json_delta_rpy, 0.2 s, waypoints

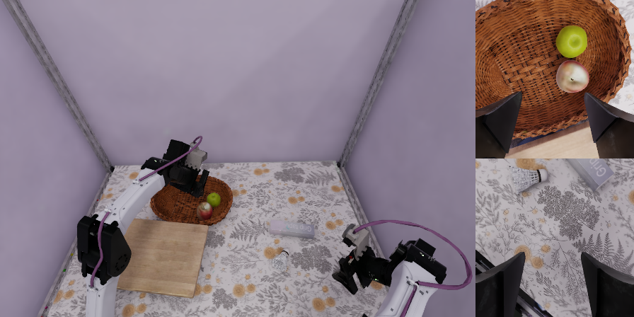R 191 -363 162, 58 50 -64, 65 -76 -2, 69. L 491 107 159, 49 -30 -82, -51 -86 1, 76. Camera -75 -62 885, 71 0 -71, -2 -100 -1

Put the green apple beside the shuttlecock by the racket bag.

{"right": {"position": {"x": 0.1, "y": -0.1, "z": 0.1}, "rotation": {"roll": -0.1, "pitch": 0.0, "yaw": 0.1}, "grip": 0.82}, "left": {"position": {"x": 11.0, "y": -29.1, "z": -21.4}, "rotation": {"roll": 0.1, "pitch": -0.6, "yaw": -4.5}, "grip": 0.93}}
